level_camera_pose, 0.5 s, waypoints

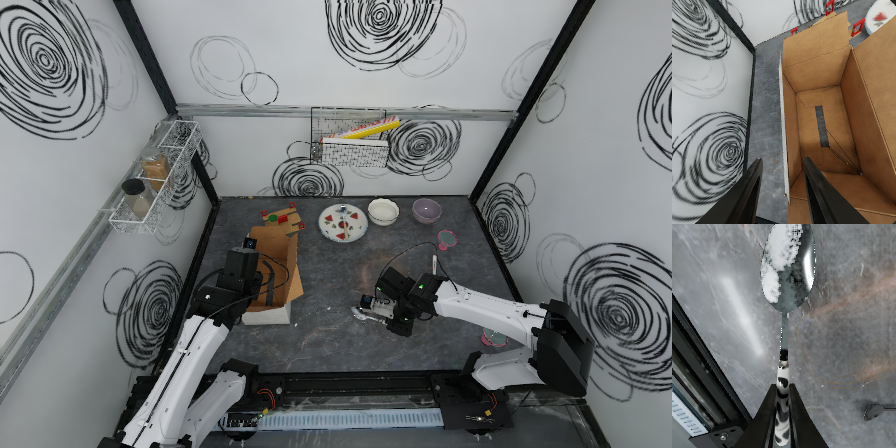R 179 804 298, -14 99 6, 32 -1 95, 13. L -244 672 374, -29 69 66, 93 37 2, 44. Camera 884, 2 77 64, 100 -2 0
R545701324486599506532499595013 L439668344471569566593537502044

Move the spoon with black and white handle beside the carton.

R512705313475597500501500600006 L439668344471569566593538502044
